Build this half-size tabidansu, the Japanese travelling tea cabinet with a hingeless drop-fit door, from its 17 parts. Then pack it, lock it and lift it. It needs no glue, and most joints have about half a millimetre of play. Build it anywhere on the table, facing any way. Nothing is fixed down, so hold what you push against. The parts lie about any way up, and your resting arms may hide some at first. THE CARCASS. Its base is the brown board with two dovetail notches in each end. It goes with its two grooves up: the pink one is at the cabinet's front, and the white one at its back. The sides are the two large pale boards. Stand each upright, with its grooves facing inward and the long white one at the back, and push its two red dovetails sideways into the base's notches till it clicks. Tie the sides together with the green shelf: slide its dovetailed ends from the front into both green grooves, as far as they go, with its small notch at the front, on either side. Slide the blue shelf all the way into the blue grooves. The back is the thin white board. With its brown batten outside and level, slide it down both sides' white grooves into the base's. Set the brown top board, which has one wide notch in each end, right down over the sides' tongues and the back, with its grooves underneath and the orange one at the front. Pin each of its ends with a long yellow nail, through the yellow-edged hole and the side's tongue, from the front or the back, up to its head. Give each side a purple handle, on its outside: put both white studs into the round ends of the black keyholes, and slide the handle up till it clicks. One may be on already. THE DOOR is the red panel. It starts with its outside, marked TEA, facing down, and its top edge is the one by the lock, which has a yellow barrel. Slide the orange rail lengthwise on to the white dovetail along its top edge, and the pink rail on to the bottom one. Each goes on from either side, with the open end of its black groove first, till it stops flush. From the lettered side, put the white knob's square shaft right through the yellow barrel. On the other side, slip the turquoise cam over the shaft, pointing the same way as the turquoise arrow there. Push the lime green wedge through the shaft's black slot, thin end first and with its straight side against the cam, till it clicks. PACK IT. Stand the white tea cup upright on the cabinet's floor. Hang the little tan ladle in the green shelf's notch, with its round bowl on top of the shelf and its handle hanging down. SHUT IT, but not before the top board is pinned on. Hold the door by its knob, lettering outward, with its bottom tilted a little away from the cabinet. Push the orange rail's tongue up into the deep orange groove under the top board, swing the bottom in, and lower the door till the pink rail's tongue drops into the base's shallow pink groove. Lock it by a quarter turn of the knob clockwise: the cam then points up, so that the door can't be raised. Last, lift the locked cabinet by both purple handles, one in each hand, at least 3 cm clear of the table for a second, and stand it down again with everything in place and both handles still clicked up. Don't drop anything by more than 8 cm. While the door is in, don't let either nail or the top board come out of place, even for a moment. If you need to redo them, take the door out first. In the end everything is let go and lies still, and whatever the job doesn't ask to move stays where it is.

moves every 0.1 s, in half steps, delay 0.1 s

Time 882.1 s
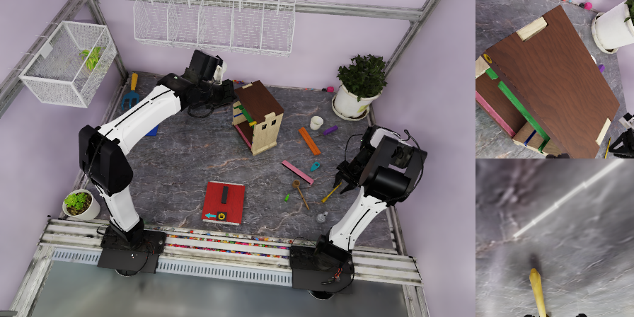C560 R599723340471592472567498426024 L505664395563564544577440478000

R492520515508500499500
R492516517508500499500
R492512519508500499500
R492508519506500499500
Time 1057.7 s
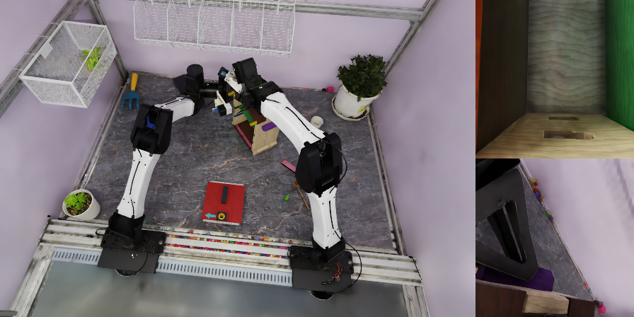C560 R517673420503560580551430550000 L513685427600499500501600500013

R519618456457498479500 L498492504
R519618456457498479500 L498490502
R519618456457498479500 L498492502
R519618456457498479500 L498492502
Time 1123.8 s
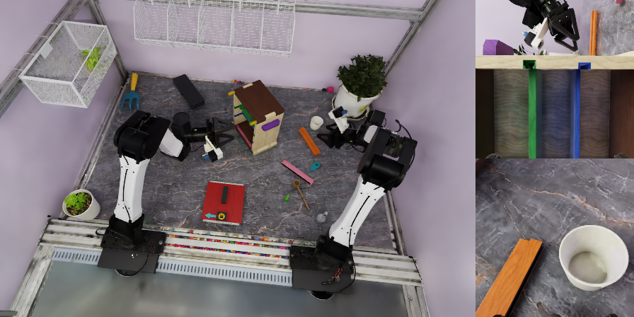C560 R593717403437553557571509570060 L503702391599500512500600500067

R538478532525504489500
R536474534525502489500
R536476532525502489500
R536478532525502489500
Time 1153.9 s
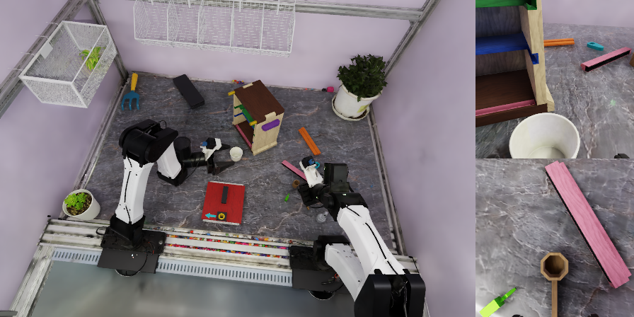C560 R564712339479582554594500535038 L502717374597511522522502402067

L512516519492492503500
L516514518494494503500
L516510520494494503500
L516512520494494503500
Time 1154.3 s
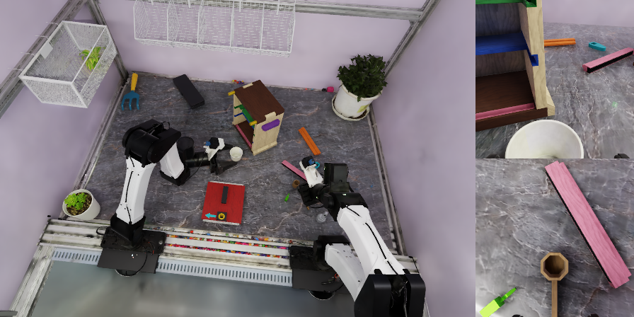C560 R564712339479582554594500535038 L504718375597511522522502403067

L512514517494494503500
L506514515494494503500
L502514514494494503500
L500512514494494503500
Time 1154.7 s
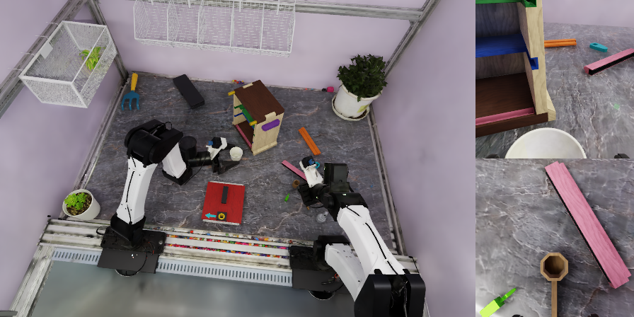C560 R564712339479581554594500535038 L506718375597512522522502403067

L500510514494494503500
L500510514494494503500
L499508512496496502500
L499508508
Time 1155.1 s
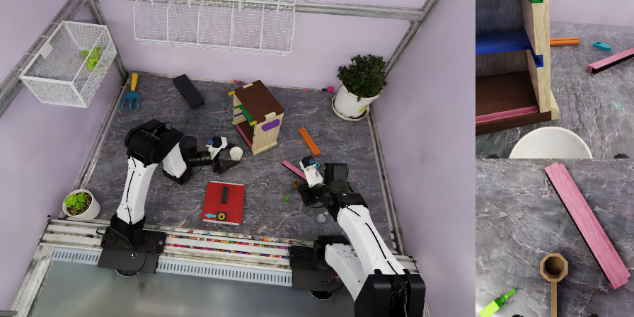C560 R564712339479581554594500535038 L506719376596513524524501403067

L498504504
hold
hold
hold
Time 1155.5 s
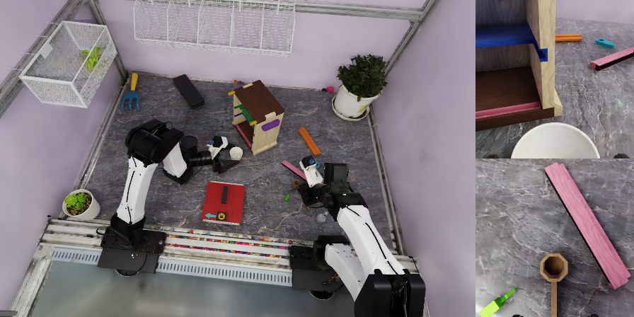C560 R564712339479581554594500535038 L506720377596514524525499403067

hold
L500498500500500500495
L502498500500500500495
L500498500500500500490
L500496500502500500490
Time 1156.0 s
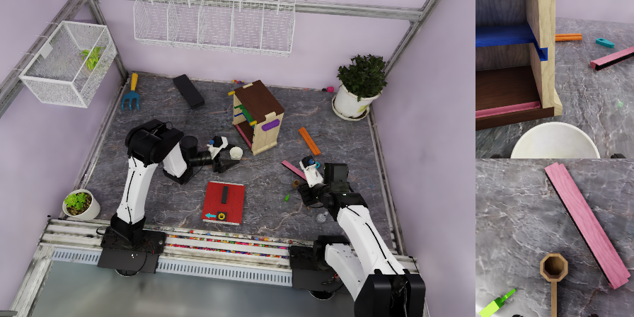C560 R564712339479581554594500535038 L506720377596514524525499403062

L500496500502500498490
L500496500502500498490
L500496500502500500490
L500496500502500500490
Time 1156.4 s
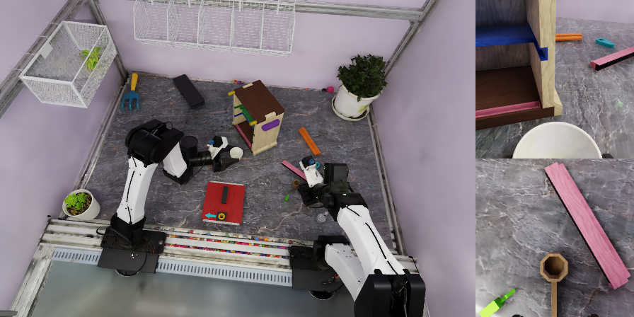C560 R564712339479581554594500535038 L506720377596514524525499403049

L500496500502500500495
L500496500502500500495
L500496500502500500495
L500496500502500500505
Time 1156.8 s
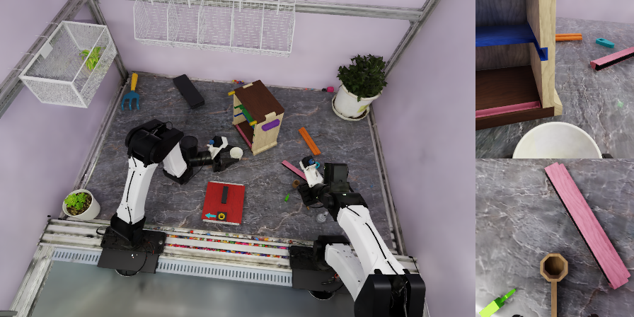C560 R564712339479581554594500535038 L506720377596514524525499403049

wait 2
L497484510498496500500
L494470521496492502500
L492468537494488503500
L493470547496486502500
L490482551496486500500
L489492549494488501500
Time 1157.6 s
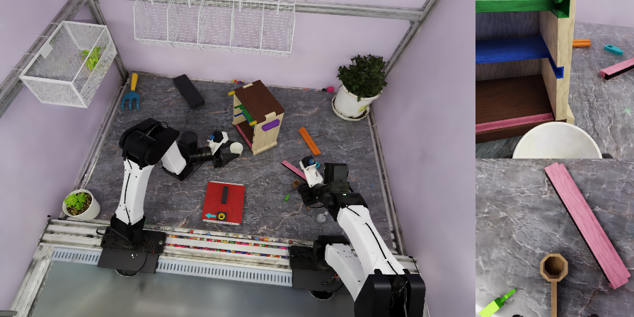C560 R564712339479581554594500535038 L506716381595515528529499404049

L490492539496490500500
L501492530498494500500
L508492521
L512492519502500498500
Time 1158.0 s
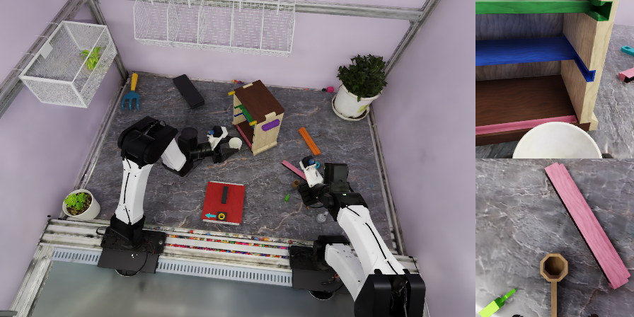C560 R564712339479581554594500535038 L505716386593516532533498406049

L516494516
L518496514502502498500
L515504510
L511512507
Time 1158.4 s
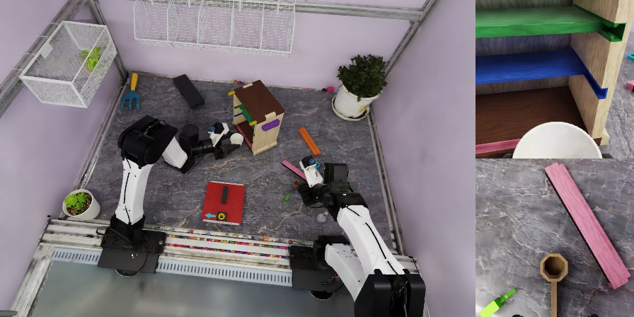C560 R564712339479581554594500535038 L506713389593513533533501406049

L508516501
L506516499
L506514499
L506514499
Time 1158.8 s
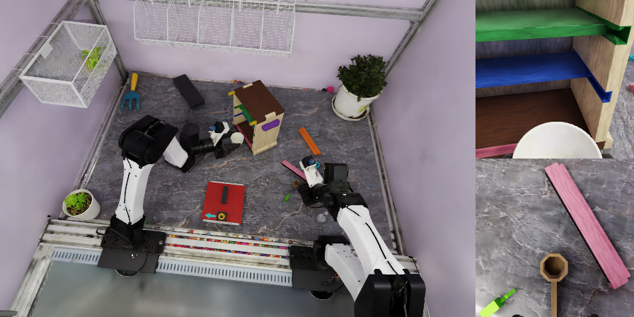C560 R564712339479581554594500535038 L507713389593513533533501406049

L506512499
L504508498
hold
hold
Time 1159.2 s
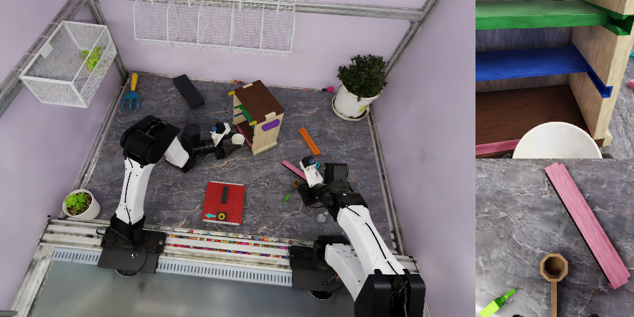C560 R564712339479581554594500535038 L507714389594514532533499406049

hold
L509498505
L517498510
L524500513
L524502513500500498500
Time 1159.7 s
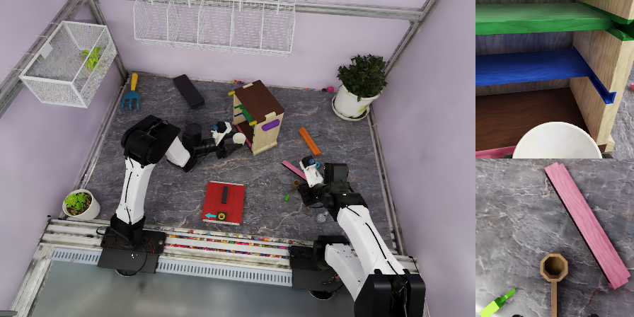C560 R564712339479581554594500535038 L509714390594514532533500405049

L524506513
L522506514
L524504513
L524500515
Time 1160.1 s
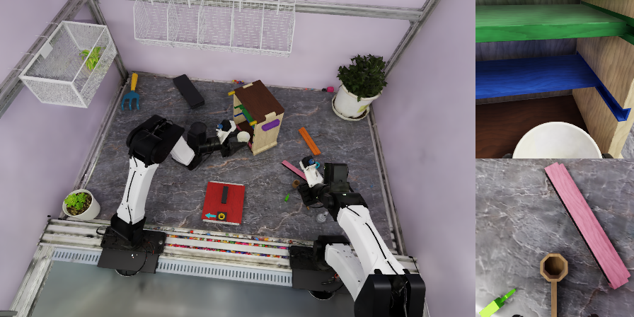C560 R564712339479581554594500535038 L513715392594513532532499405049

L524502515
L524504515
L524506513
L524506513
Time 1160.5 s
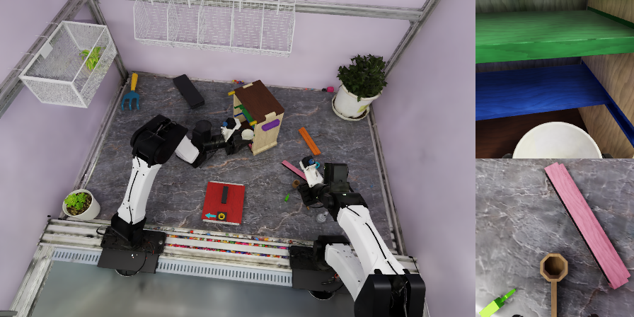C560 R564712339479581554594500535038 L518714395594512532532500405049

L524506513
L522504514
L513504511
L513504511
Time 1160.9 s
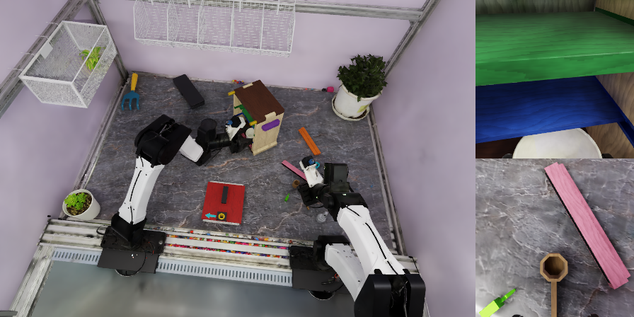C560 R564712339479581554594500535038 L522715396594513532532500405049

L513504509
L515504510
L511502507
L507508505
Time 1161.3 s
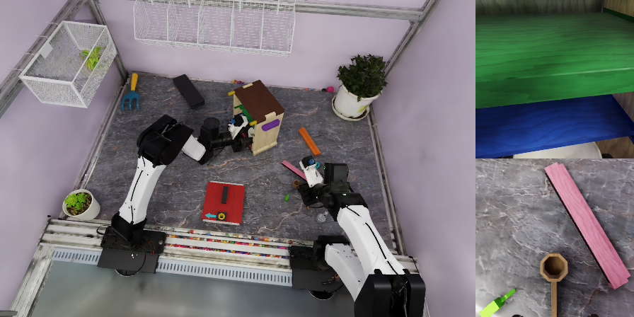C560 R564712339479581554594500535038 L524715398594513532532499405049

L507512505
L507514505
L506510503
L502504502
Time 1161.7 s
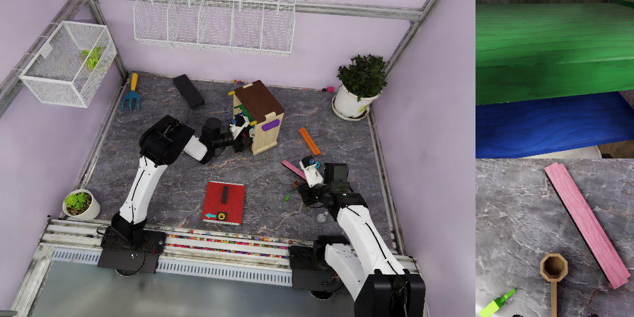C560 R564712339479581554594500535038 L525716399594513532532499405049

hold
hold
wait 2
L500502500500498502514
L500504500500500502508
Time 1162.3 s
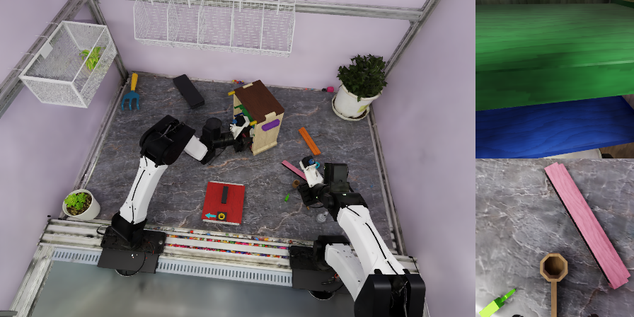C560 R564712339479581554594500535038 L525716399594513532532499405051

hold
hold
hold
hold
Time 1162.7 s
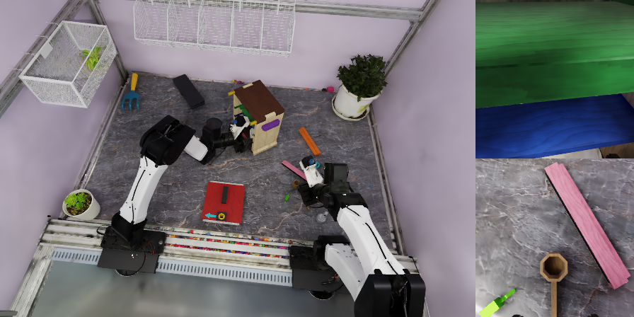C560 R564712339479581554594500535038 L525717399594513532533499406057

hold
hold
hold
hold
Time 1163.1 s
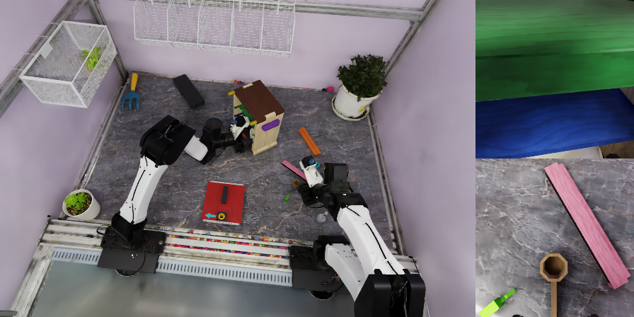C560 R564712339479581554594500535038 L525717399594514532533499406057

hold
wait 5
R495512509
R490524517500498500500
R489536523500496500500
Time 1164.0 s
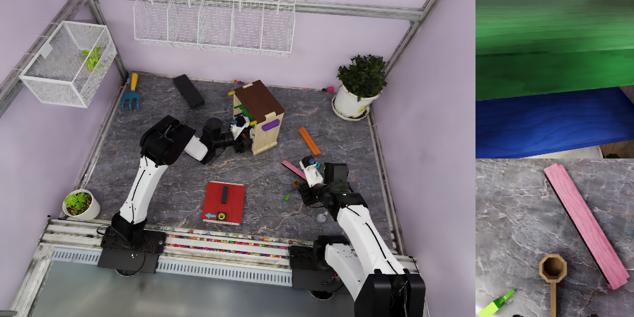C560 R565712340480581555594500535038 L525717399594514532533499405057

R485540528
R489526523
R487516528506498499500
R489514527506498499500
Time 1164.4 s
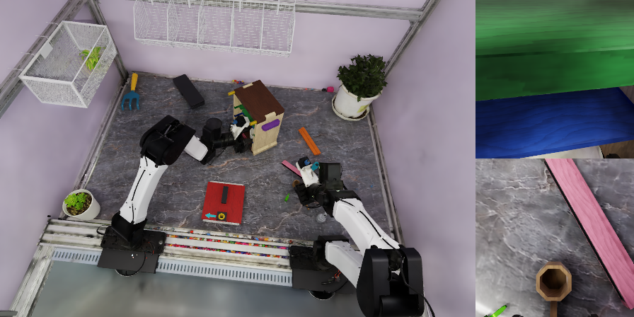C560 R564719342479583552593500536038 L525717399594514532533499405057

R489520523
R492516515
R491512513
R491514511
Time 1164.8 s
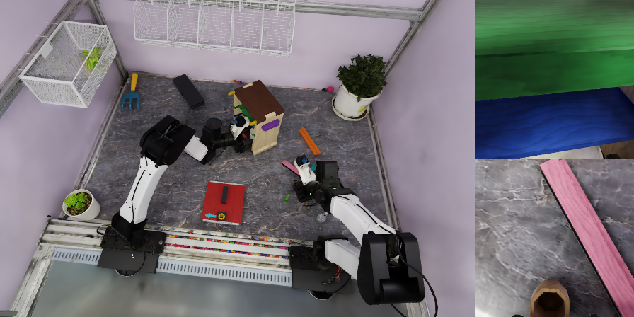C560 R563721345480582553593499537038 L525717399594514532533499405057

R489518509
R489520509
R489518511
R493514509
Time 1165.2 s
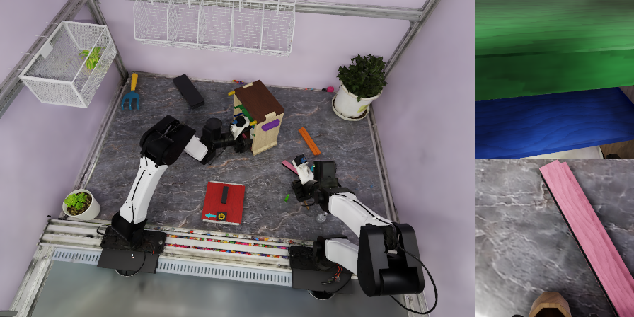C560 R562723347480582553593499537038 L525717399594514532533499405057

R492510505
R494506501
R494506499
R494508497
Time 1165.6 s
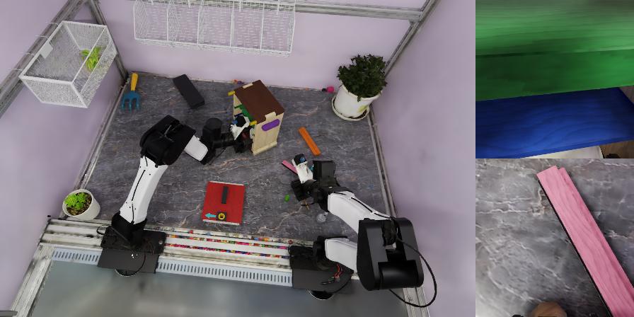C560 R562724348480581554593499537038 L525717399594514532533499405057

R494510497
R496508496
R498504498
hold
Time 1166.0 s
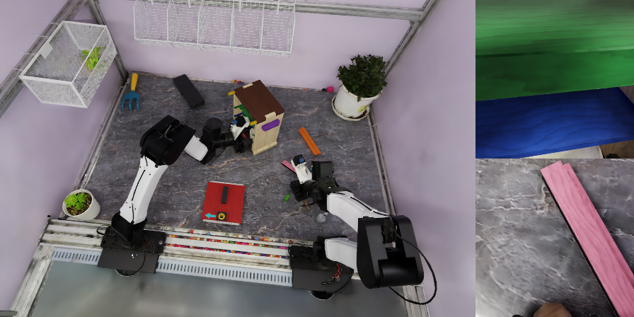C560 R561725348479582553593499537038 L525717399594514532533499405057

R500500500500500502463
R500500500500500500463
R500500498500500500478
R500500500500500500478
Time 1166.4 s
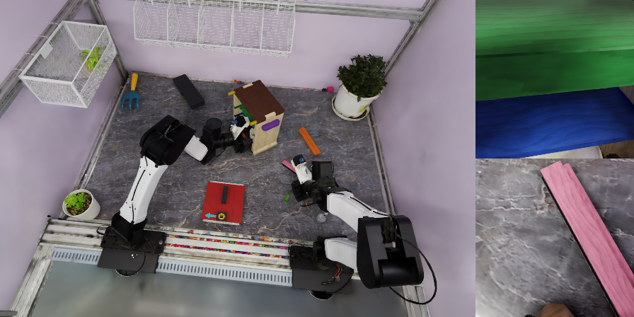C560 R561725348479582554593499537023 L525717399594514532533499405057

R500500500500500500478
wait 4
R489480495497498506490 L494496497502500498500
R483460490495496511490 L485492492
R465438492497494525490 L478490486504502498500
R449424498500492536490 L474488481504504498500
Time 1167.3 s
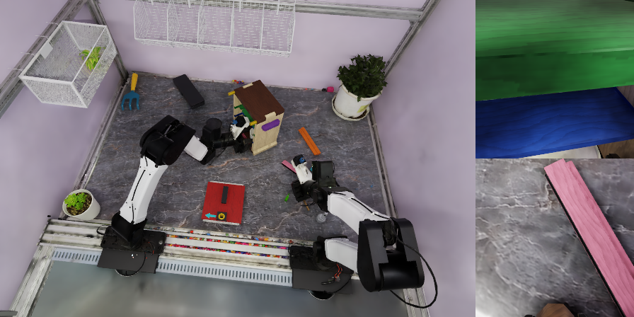C560 R561723347477582553593502537023 L525717398594514531532499405057

R446420504503490544490 L472480483508504497500
R449416508505490546490 L471470489509504495500
R459422511507492542490 L475464493509502495500
R464412516511492541490 L473464489508502495500
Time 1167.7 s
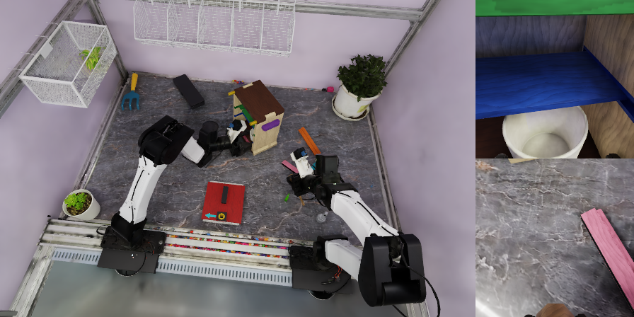C560 R554712349461575554590517541023 L522719395594515529530498405057

R466406520515492541490 L468464485505502493500
R470408519514492537490 L466466486503502494500
R470400523518492538490 L464462480499504492500
R471392527521492540490 L461458474497504490500
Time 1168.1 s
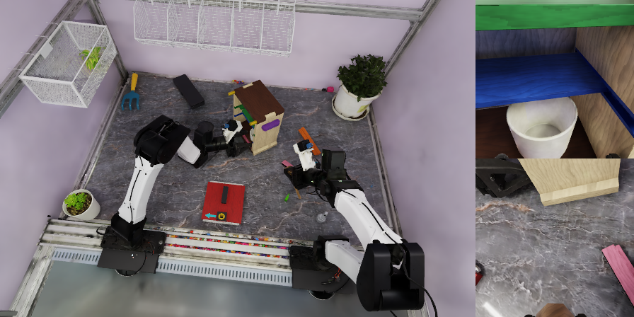C560 R550702351448564557585530544023 L518717393595514528529498404057

R473394527522494538490 L462456470495506489500
R471376531527494541490 L461436456488510483495
R470364534531494545490 L459418442479514478495
R470350536532492551490 L462394430473520475490
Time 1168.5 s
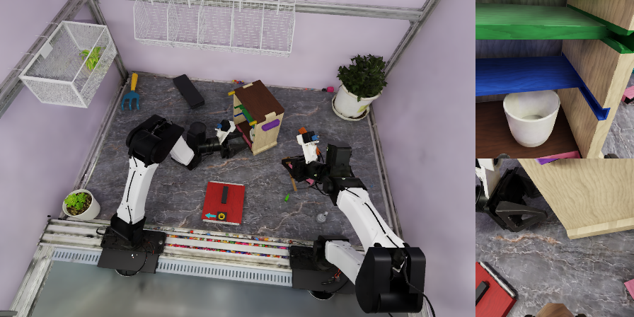C560 R546691355437550560578541547023 L512713388596512524525491404054

R470344534534492553490 L470378427469524471490
R471342531534490553490 L480374426463528472490
R471342527534490551490 L484382425457532477490
R475342531534494551490 L490388429452534481490
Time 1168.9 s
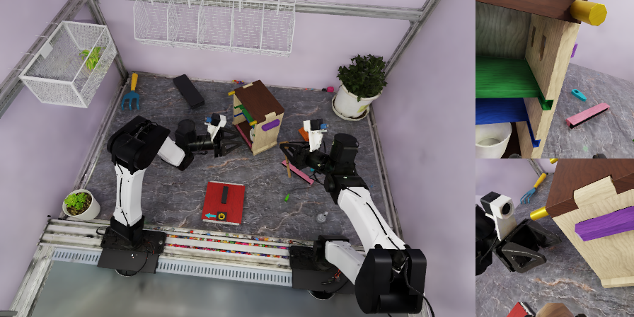C560 R542674360427526564566553553023 L509695378599501512512475404040

R480344532532498551490 L494392432450536485490
R477346529532496553490 L501398439449538492490
R477346525534496553490 L510400443447540496491
R478360521531496547490 L519404456450538500495
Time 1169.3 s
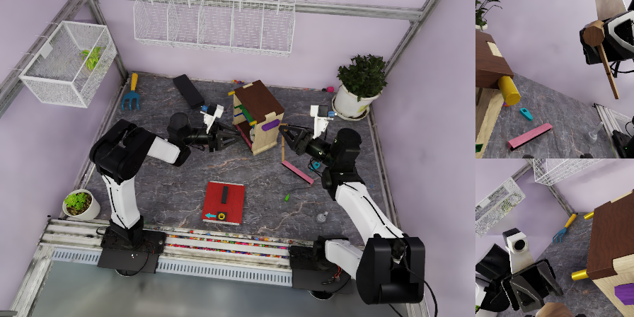C560 R538657365423502564551562560023 L508678369600493496493456410025

R481376514529496541490 L526406461454536503500
R489398509524498532490 L523428469460530504500
R491418509521498524490 L524436477468524506500
R491434509516498518490 L523444485474520505500
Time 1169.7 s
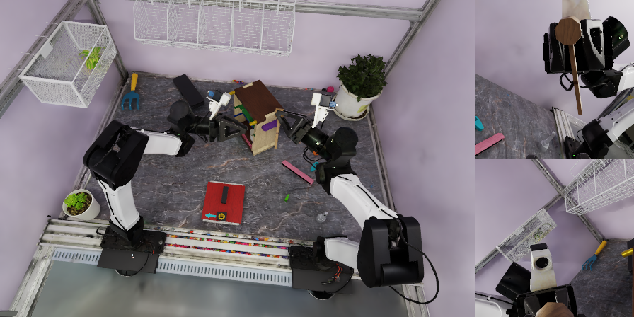C560 R534646368423483561537565566023 L512664364597490480478442422022

R491444509514500515490 L523446489480516504500
R493454507513500511490 L519454492486512504500
R499460506511502507490 L518468498488508503500
R503466506511504505490 L516474500490504501500
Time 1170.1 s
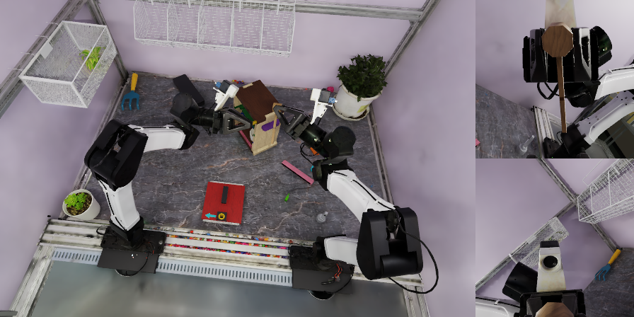C560 R532641369422476558532565569023 L515656363595489472472437427022

R505470506508504503490 L517478504494502501500
R504474504508504503490 L517486504494502501500
R505474506508504503490 L517490508
R505474506508504503490 L517494508494502501500
